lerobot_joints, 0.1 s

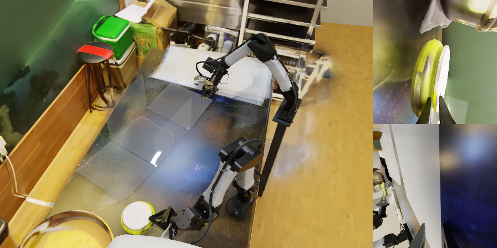R joints 3 131 83 -25 -53 20, 446 -151 20, 14 81 -57, -9 -57 -82, 20. L joints 70 98 36 32 49 -67, 252 625 112, 91 27 -33, 31 11 94, 8. Camera -124 1014 1245, 34 -57 -75, -86 -51 0
{"right_j1.pos": 2.7, "right_j2.pos": 131.2, "right_j3.pos": 82.7, "right_j4.pos": -24.8, "right_j5.pos": -52.6, "right_j6.pos": 20.5, "right_grip.pos": 22, "left_j1.pos": 69.8, "left_j2.pos": 98.1, "left_j3.pos": 35.8, "left_j4.pos": 31.7, "left_j5.pos": 49.5, "left_j6.pos": -66.7, "left_grip.pos": 9}

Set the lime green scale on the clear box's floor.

{"right_j1.pos": 2.7, "right_j2.pos": 131.2, "right_j3.pos": 82.7, "right_j4.pos": -24.8, "right_j5.pos": -52.6, "right_j6.pos": 20.5, "right_grip.pos": 22, "left_j1.pos": 65.1, "left_j2.pos": 100.2, "left_j3.pos": 38.4, "left_j4.pos": 30.1, "left_j5.pos": 50.2, "left_j6.pos": -65.3, "left_grip.pos": 0}
